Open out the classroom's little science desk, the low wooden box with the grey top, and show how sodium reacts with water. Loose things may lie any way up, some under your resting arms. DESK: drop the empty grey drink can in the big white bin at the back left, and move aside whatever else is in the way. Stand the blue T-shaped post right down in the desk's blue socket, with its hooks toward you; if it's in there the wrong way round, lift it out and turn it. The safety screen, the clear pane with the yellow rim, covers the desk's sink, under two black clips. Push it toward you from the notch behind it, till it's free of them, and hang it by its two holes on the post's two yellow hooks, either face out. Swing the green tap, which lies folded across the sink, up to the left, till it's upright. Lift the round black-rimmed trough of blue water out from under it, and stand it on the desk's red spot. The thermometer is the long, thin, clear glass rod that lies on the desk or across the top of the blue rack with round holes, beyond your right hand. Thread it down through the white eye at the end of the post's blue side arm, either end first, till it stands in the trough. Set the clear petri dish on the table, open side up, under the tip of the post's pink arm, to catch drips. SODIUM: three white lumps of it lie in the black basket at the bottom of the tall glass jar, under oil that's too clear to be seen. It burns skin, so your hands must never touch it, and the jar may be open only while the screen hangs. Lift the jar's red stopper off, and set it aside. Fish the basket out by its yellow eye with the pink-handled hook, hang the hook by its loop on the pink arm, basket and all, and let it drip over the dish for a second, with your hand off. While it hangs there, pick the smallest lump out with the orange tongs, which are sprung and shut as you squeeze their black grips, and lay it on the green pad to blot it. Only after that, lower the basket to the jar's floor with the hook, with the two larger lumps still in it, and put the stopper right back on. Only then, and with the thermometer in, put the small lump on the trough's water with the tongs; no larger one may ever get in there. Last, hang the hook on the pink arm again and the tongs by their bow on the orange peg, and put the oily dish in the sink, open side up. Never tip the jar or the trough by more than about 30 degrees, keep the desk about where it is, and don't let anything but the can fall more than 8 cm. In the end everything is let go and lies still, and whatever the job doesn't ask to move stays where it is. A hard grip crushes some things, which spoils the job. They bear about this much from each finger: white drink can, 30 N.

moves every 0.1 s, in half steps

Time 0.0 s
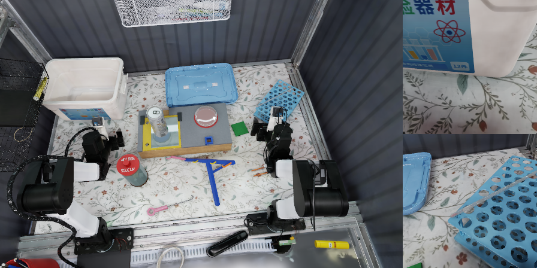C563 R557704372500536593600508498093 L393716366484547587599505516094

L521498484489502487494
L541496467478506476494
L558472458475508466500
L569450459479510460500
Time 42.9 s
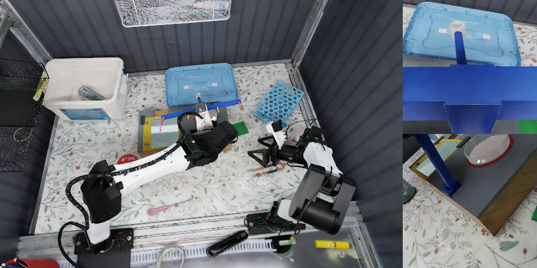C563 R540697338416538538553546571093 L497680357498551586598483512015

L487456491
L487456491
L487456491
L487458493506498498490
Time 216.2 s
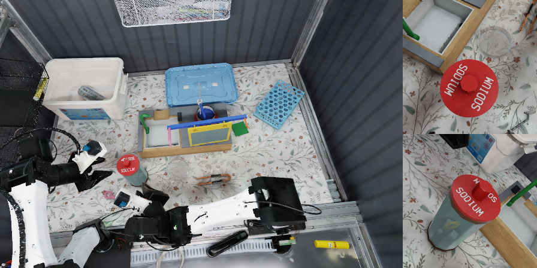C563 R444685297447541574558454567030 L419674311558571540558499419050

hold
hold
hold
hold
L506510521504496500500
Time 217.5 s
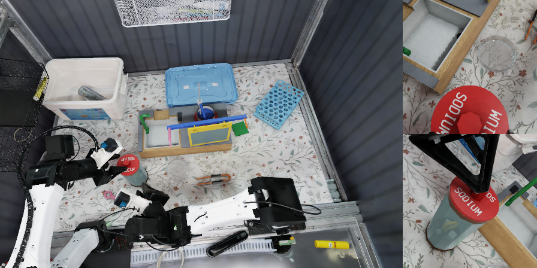C563 R445684297447540575559454566030 L428682318560569541556499417050

L502528522502490506500
L498524522502490506500
L499522516500490506500
L499522512500492506500
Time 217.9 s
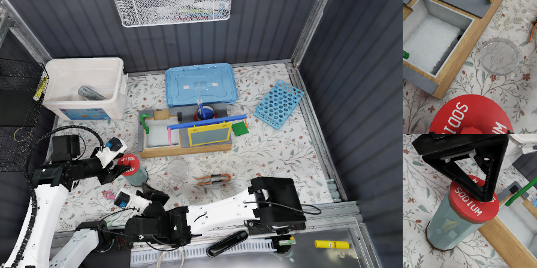C563 R445684297447540575559454566030 L430684319560569541557500418050

L499526508498494506500
L500528506498494506500
L498524506498494506500
L496520506498494506500
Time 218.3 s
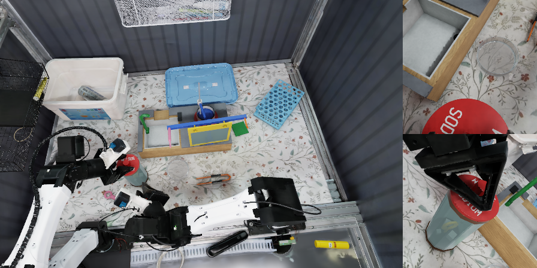C563 R445684297447540575559454566030 L432686319560569540556499417050

L491516507500492506500
L489514507500492506500
L489514507498494506500
L490512505500494506500
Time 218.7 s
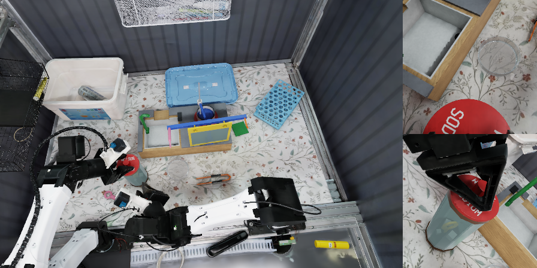C563 R445684297447540575559454566030 L431687320559570540557499418050

L492512505500494504500
L494508504
L498502502
L500496502502500500495
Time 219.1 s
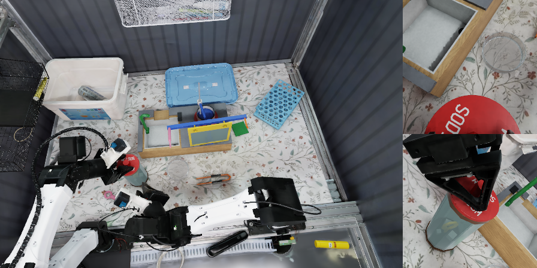C563 R445684297447540575559454566030 L430689320557571541559499419050

L500496500502500500495
L500496498500500500490
L500498498500500500490
L500498500500502500490
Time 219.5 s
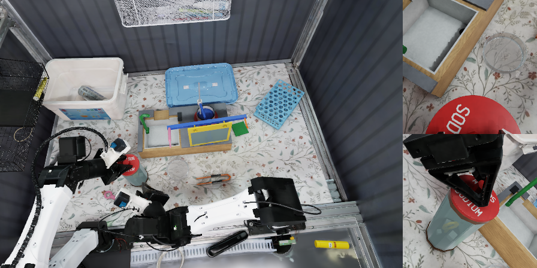C563 R444684297447540575559454566030 L430688320557571542559500419036

L500498500500502500490
L500498500500502500490
L502498500500500500490
L502498498500500500490
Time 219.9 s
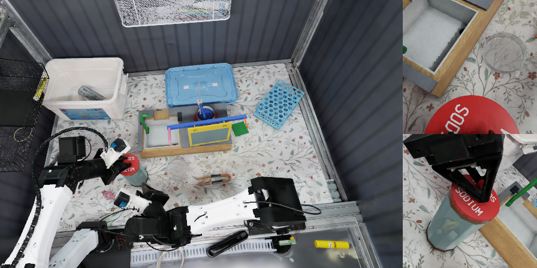C563 R444684297447541575559454567030 L430688320557571542559500419023

L500498500500500500490
L500498500500500500490
L500498500500500500495
L500498500500500500495
